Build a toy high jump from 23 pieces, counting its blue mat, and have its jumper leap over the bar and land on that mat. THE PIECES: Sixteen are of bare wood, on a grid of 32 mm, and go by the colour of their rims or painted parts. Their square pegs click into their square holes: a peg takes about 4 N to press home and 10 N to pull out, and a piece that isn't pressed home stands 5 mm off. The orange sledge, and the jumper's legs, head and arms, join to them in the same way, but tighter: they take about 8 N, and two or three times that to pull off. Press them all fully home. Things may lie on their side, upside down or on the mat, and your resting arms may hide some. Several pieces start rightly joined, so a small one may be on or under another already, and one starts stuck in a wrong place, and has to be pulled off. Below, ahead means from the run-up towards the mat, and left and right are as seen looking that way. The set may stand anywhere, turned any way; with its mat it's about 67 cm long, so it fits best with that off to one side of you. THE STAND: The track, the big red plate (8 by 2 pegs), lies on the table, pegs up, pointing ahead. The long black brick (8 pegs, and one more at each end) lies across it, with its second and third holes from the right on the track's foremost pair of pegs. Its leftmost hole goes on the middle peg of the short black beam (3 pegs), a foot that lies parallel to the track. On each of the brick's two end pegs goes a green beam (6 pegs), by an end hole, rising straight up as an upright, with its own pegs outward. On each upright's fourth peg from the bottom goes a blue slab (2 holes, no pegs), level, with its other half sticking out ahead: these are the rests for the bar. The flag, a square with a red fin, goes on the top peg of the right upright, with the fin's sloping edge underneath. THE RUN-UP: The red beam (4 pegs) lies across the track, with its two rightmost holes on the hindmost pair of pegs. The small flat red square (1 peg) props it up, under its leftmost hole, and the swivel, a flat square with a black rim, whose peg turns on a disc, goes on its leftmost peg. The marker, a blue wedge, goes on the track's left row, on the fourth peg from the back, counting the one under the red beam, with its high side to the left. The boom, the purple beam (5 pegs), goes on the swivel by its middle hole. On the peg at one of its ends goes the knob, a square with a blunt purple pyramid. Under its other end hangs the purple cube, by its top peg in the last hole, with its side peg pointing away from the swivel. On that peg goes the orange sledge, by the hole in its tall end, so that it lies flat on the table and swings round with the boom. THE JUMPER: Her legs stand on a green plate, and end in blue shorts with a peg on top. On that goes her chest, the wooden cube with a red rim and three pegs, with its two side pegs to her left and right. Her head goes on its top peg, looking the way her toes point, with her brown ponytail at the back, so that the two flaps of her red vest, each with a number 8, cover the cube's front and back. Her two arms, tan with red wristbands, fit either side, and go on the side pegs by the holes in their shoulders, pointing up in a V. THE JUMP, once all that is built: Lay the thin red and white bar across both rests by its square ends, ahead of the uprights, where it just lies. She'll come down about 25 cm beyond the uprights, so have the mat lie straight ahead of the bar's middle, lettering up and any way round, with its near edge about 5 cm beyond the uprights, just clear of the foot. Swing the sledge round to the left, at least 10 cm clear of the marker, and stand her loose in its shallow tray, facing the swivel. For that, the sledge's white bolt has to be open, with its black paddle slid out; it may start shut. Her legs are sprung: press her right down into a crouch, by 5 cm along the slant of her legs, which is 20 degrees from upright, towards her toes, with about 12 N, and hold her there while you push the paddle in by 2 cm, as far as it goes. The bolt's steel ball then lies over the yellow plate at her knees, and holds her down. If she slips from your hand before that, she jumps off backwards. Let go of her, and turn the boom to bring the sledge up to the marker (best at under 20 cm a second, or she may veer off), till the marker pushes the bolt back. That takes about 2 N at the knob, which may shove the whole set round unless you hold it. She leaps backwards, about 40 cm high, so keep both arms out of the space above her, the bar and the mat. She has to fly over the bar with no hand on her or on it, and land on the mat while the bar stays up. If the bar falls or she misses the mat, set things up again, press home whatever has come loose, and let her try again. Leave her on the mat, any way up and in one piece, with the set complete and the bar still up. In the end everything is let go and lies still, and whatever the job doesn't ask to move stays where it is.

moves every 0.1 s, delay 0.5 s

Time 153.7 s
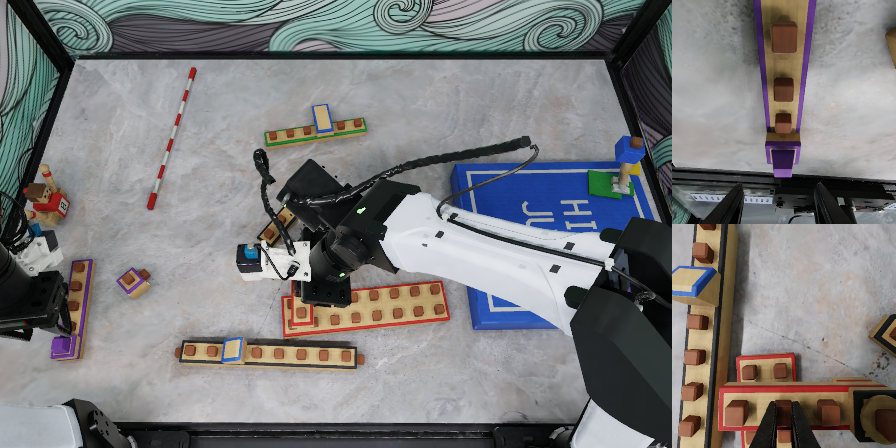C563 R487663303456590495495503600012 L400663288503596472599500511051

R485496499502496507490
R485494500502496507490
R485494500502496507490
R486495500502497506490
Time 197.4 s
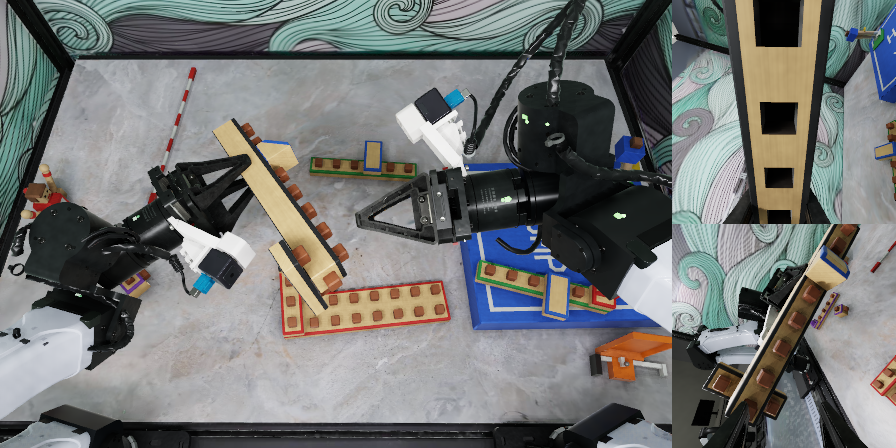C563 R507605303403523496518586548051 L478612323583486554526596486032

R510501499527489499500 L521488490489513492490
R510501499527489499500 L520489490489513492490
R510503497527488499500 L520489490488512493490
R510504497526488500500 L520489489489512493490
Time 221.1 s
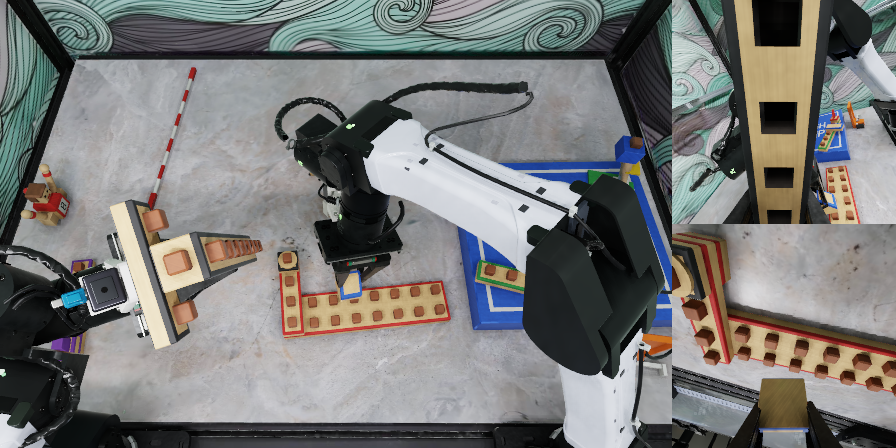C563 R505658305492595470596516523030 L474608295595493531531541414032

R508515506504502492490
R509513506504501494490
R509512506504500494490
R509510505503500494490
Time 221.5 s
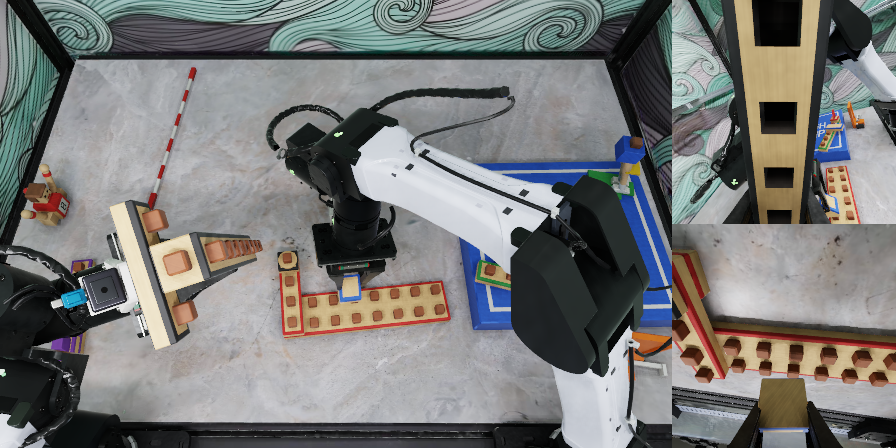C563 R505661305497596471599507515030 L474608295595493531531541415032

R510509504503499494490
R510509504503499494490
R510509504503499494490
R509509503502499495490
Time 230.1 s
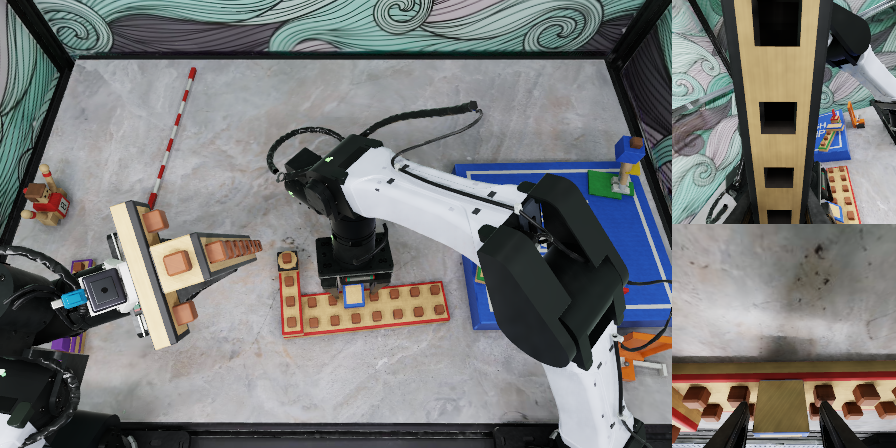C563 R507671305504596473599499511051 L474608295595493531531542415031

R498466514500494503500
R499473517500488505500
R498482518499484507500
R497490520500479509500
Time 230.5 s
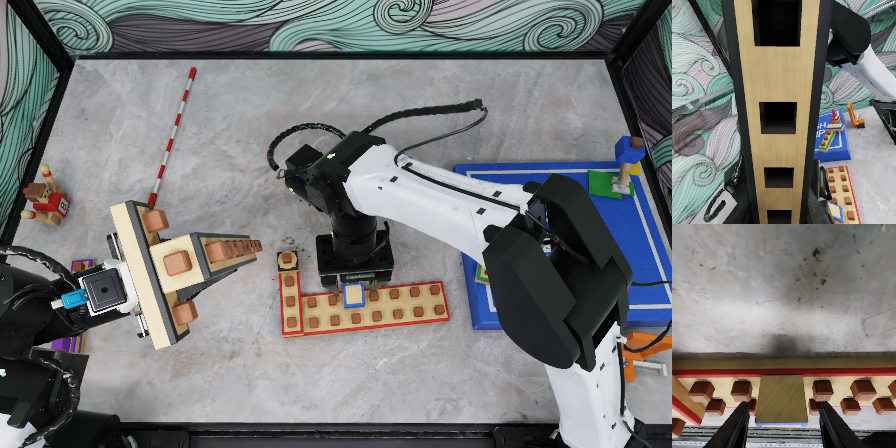C563 R507669306503597474599500510051 L474608295595493531531542415031

R496497522500476511500
R496503523501474511500
R496506524502473512500
R497508524504473513500
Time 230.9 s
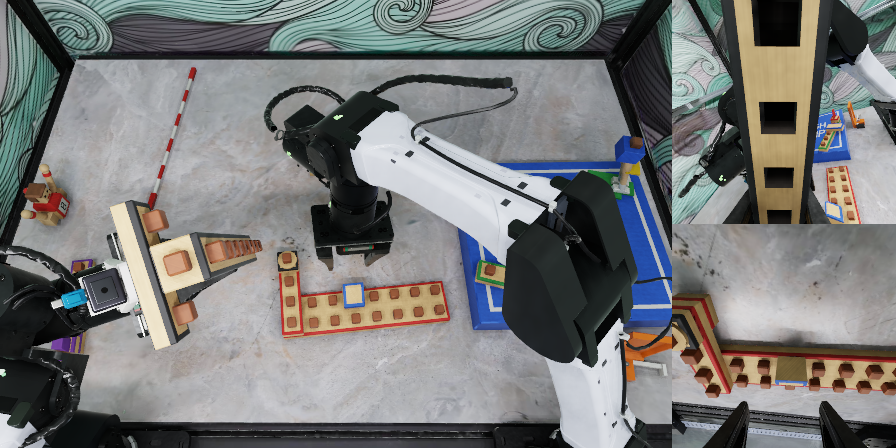C563 R504657313497598479599506514051 L474608295595493531531542415031

R497509524505473513500
R496511525507473514500
R494511527509473514500
R494511529510473514500
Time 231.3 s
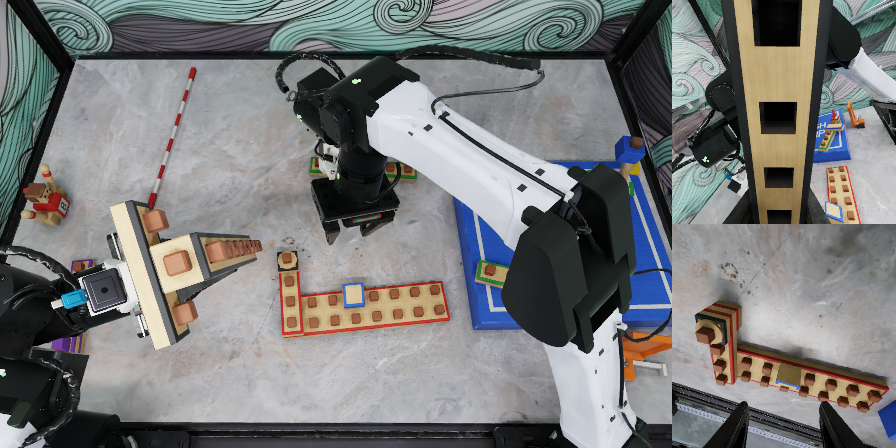C563 R504652321488598482593517532051 L474608295595493531531542415031

R495512529511473514500
R496512529512473514500
R496511530513473513500
R496513529514473512500
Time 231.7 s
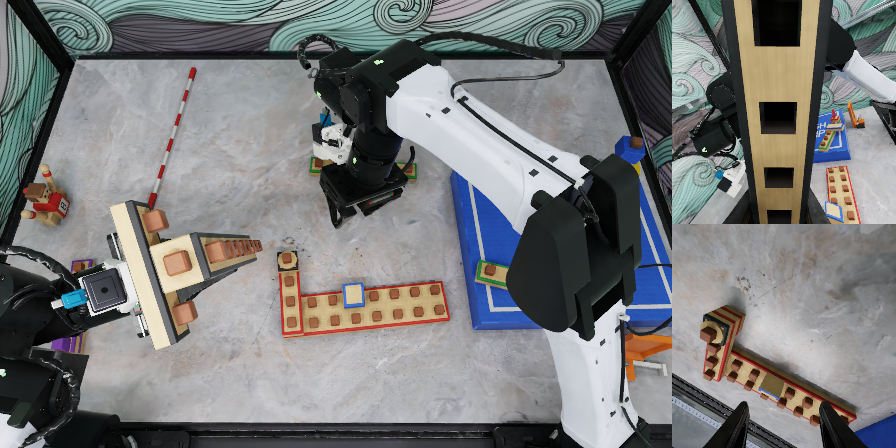C563 R505652328480597484581525552051 L474608295595493531531542415031

R496515529514473512500
R494521533515473511500
R493527537515473511500
R491534540515474509500
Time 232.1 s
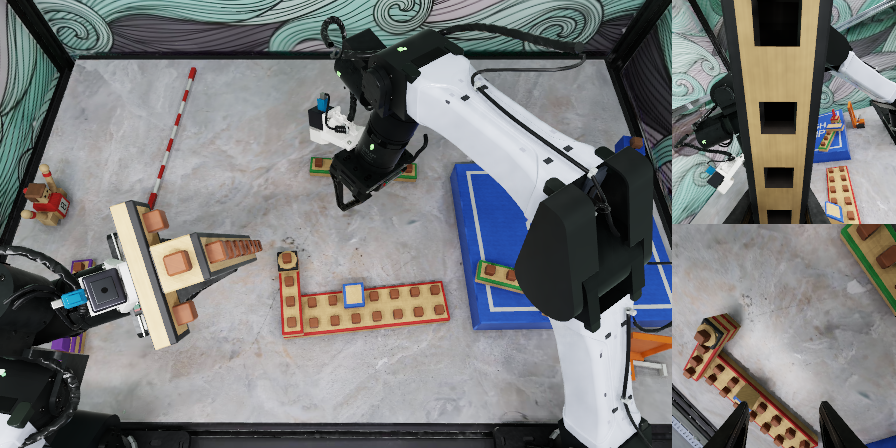C563 R507651337471595490565527571051 L474608295595493531531542415031

R489533540514477509500
R487526536514480508500
R488520530512482508500
R489517525511485507500
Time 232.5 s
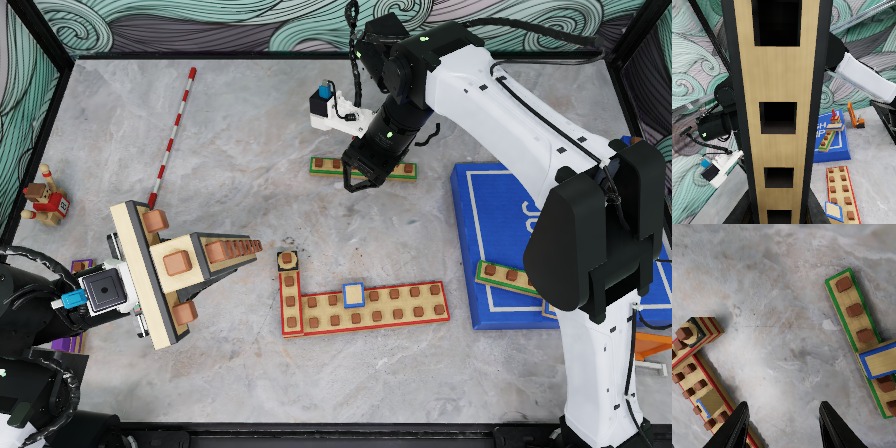C563 R508652345463593497545521587051 L474608295595493531531542415031

R490517522509487506500
R491518518507489505500
R491517516506490505500
R492516513504492504500
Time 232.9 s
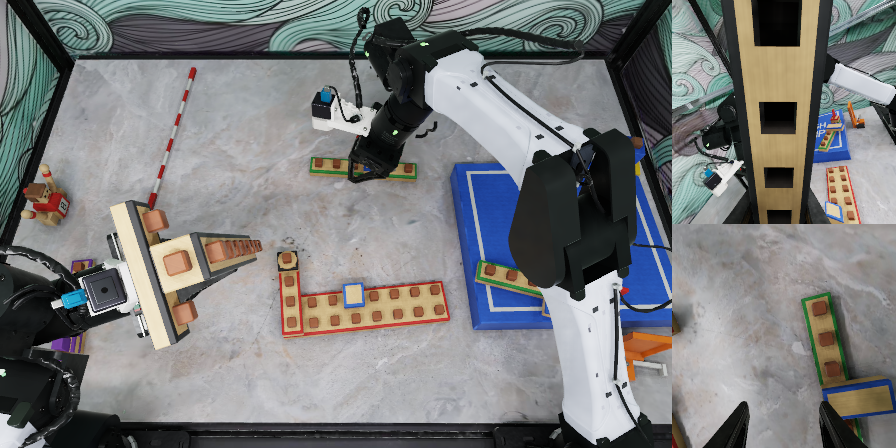C563 R508660355458591500527512595051 L474608295595493531531542415031

R493515512504492504500
R493515512504493504500
R493516512504493504500
R493516511503494504500
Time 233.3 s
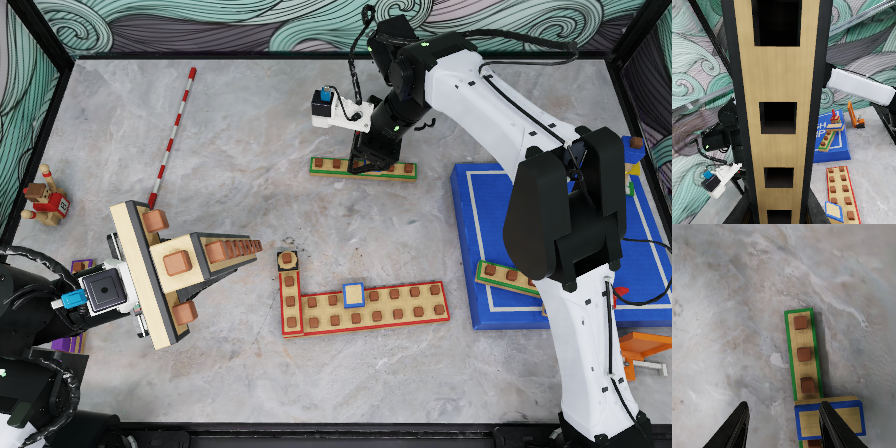C563 R507662361455589504517504598051 L474608295595493531531542415031

R493515508502495503500
R493513506501496503500
R493512505500496503500
R493512504500496502500
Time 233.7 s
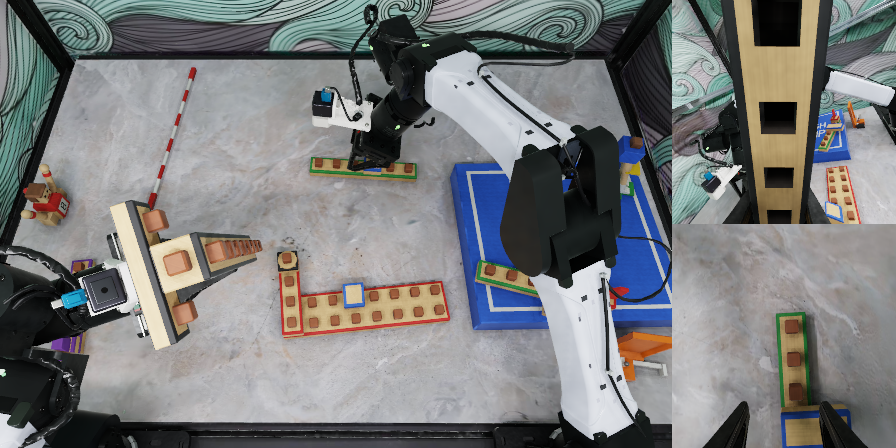C563 R507664363453588505513501599051 L474608295595493531531542415031

R494512503500497502500
R496512500499498501500
R498508500
R498504500
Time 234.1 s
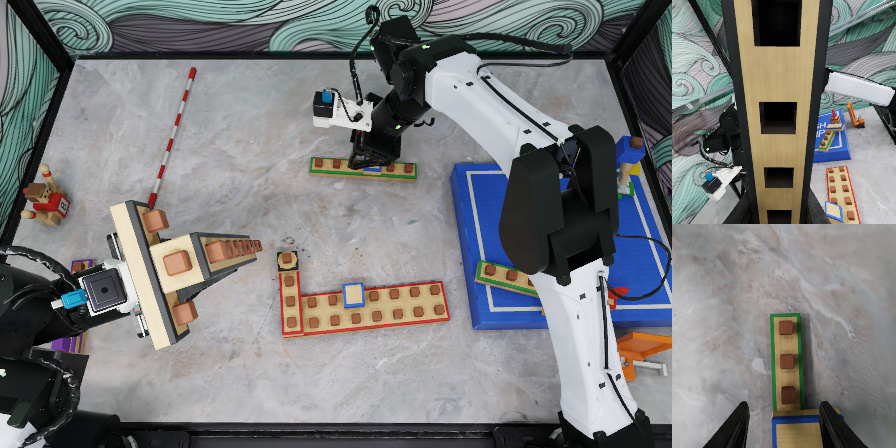C563 R507665365452588506511499599051 L474608295595493531531542415031

R499503499
hold
hold
hold
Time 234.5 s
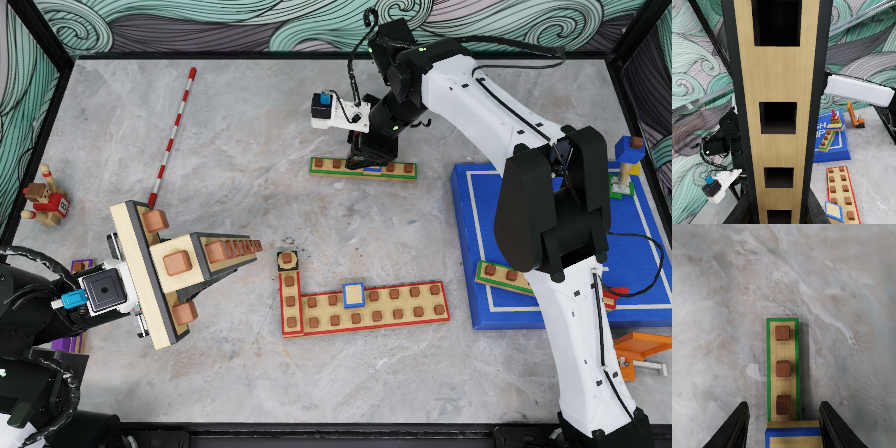C563 R506667366451587506509498600051 L474608295595493531531542415031

hold
hold
R497505499
R494510500500499501500
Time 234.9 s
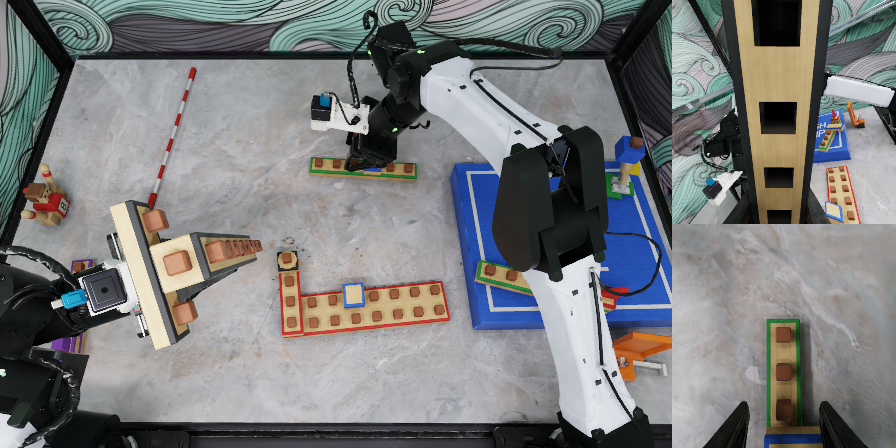C563 R506668366450587505508499600051 L474608295595493531531542415031

R492516501
R491520500
R491520498
R491517497
R490513497
R490512497
R492512497498501499500
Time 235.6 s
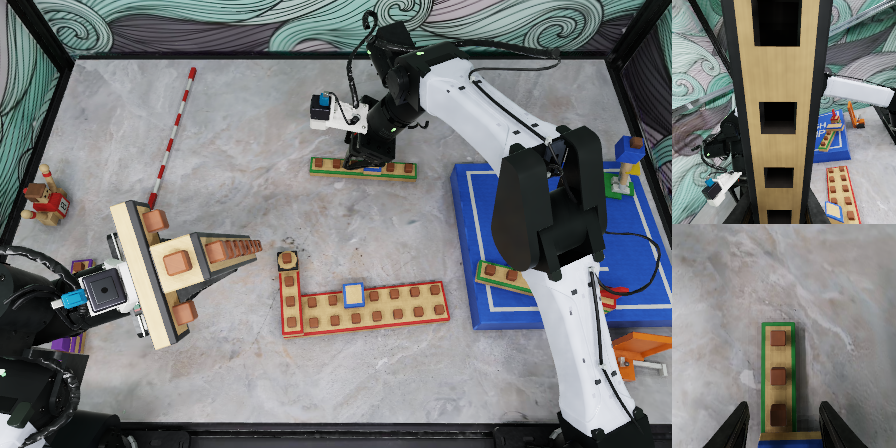C563 R505669367449586506508497600051 L474608295595493531531542415031

R493513497
R493513497
R493510499
R494505500
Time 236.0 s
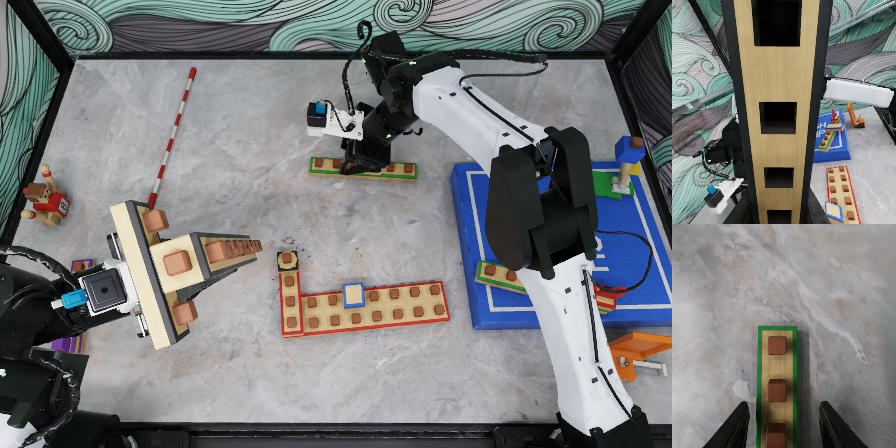C563 R503673367449586506507497600051 L474608295595493531531542415031

R495503500
R496501500
R496500501
R496501500
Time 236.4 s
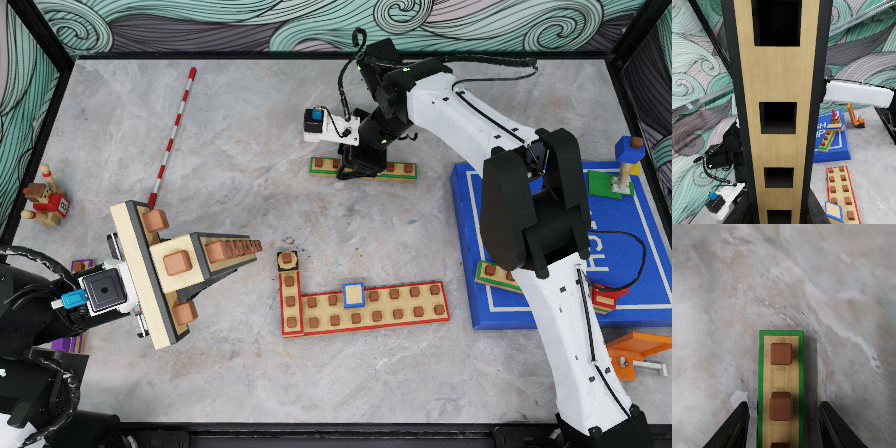C563 R502676367450586504506499600051 L474608295595493531531542415031

R497501500
R498500501
R499499502
R501499502
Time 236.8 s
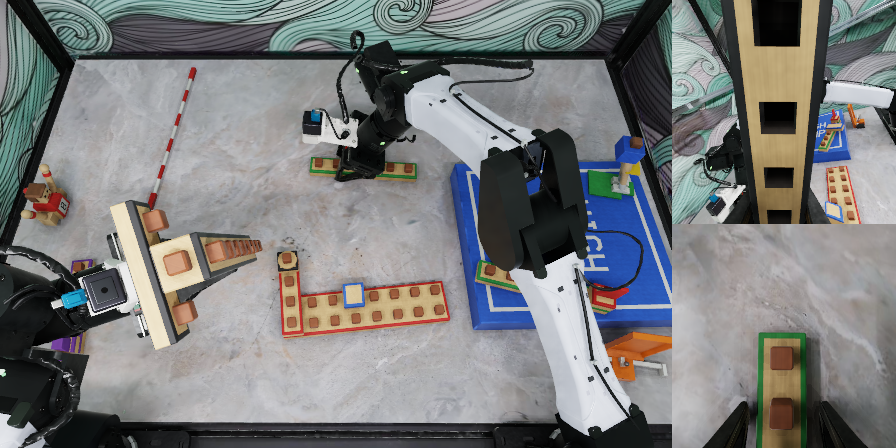C563 R502677367450586504507499600051 L474608295595493531531542415031

R501499501
hold
hold
hold
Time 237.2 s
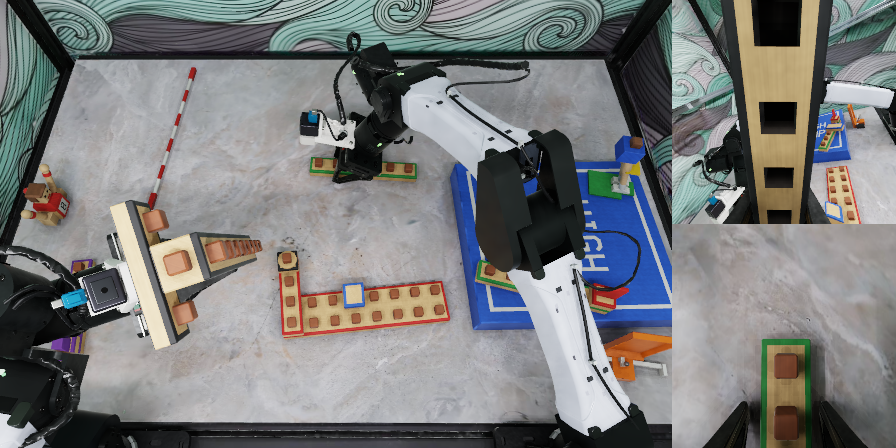C563 R500678366450586504507500600051 L474608295595493531531542415031

hold
R501500500500500500467
R500500500500500500467
R500499500500500500481
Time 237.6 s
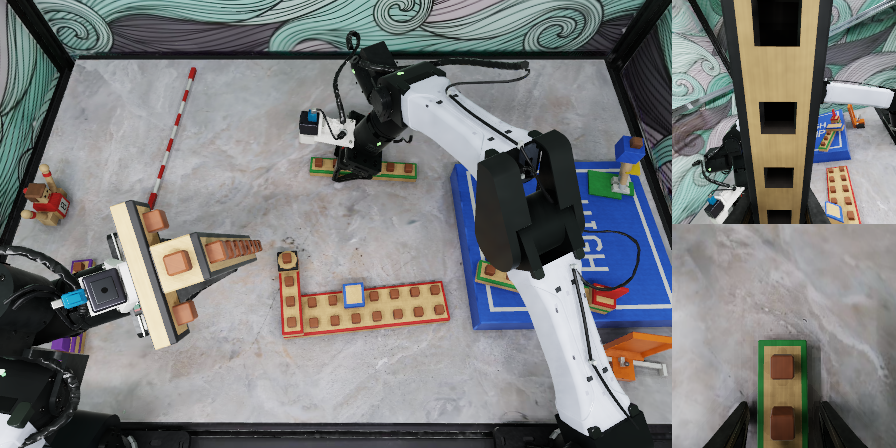C563 R500678367450586505508499600051 L474608295595493531531542415031

R501500500500500500488
R500499500500500500488
R500500500500500500488
hold
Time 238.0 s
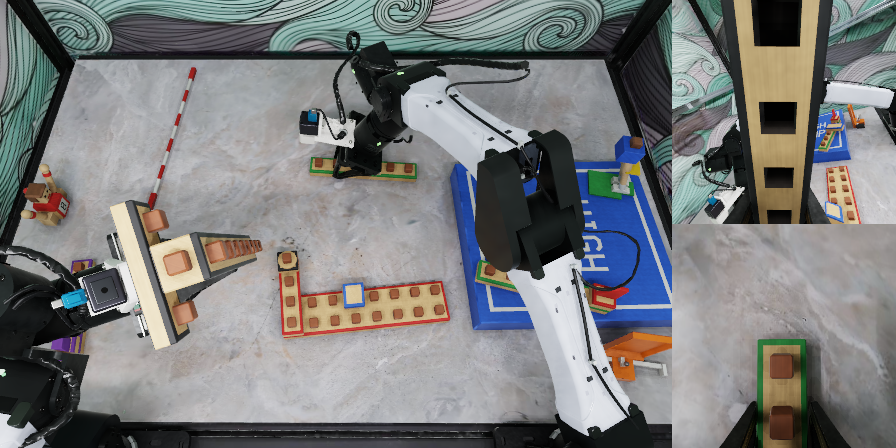C563 R500678367450587505508499600034 L474608295595493531531542415031

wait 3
R500496500 L499501503498498500490
R500492500 L497502507497497500490
R500481500 L493506516494493500490
R500471500 L490509524492490499490
R501460497501500500490 L487512531490487499490
R502455493502499499490 L485512533489486499490
R504449487502499498490 L484512532489486499490
R503437485505498499490 L483510530490486499490
